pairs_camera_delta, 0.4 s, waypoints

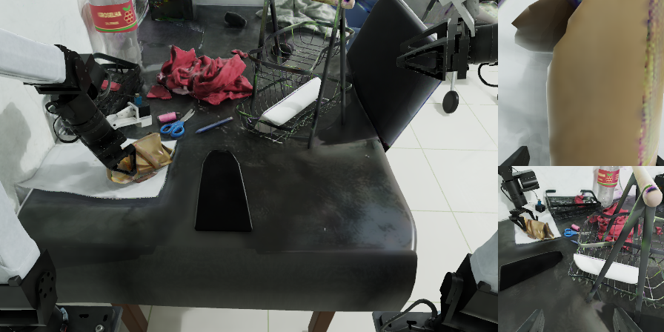R 273 -195 584, -87 -3 49, 39 -64 66, 55. L -278 -8 736, 21 61 76, 69 46 -56, 83. Camera 560, 1 -71 -70

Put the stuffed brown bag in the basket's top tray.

R: position x=+0 y=+0 z=-1 rotation rx=-0.1 ry=+0.4 rz=+0.2 grip=+1 | L: position x=-4 y=-12 z=+5 rotation rx=+5.3 ry=-0.2 rz=-1.3 grip=+1
